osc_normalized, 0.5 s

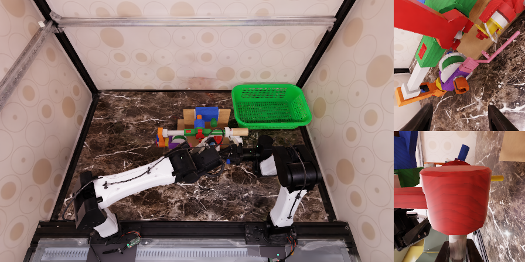R 292 -111 120, 1 100 -1, 3 -1 -100, 15. L 258 29 205, 71 13 -69, -52 -56 -64, 60. Camera -89 -15 912, 53 0 -85, 0 -100 0

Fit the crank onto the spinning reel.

[0.063, -0.013, 0.011, 0.015, -0.026, -0.067, 1.00, 0.000, 0.000, 0.000, 0.000, 0.000, 0.000, -0.33]
